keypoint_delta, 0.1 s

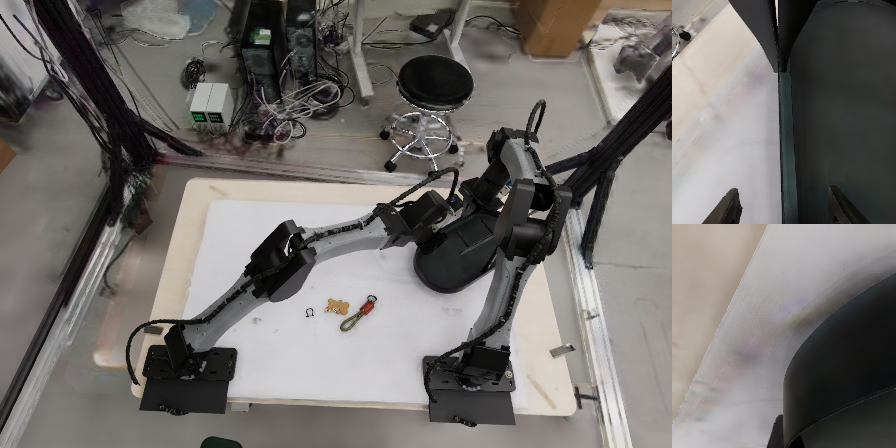R 357 884 534, -25 95 -18, 51 -3 -86, 2. L 270 876 480, 59 72 35, 51 0 -86, 53. Camera 933, 2 87 50, 100 -2 0

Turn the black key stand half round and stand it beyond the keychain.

R500500500502500496498500504 L502505500496502507498501498
